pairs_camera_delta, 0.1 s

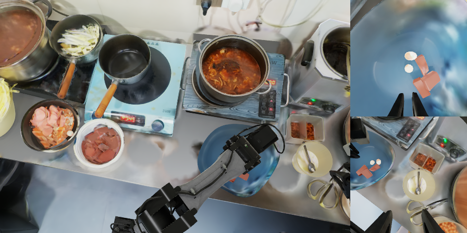R 449 146 758, -23 -22 95, 91 -38 13, 44. L 215 128 915, 21 16 96, 58 77 -26, 13. Camera 1018, 0 -32 -95

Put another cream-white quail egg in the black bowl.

R: position x=+0 y=+0 z=+0 grip=+1 | L: position x=+0 y=+2 z=+5 rotation rx=-0.8 ry=-0.6 rz=-0.3 grip=+1
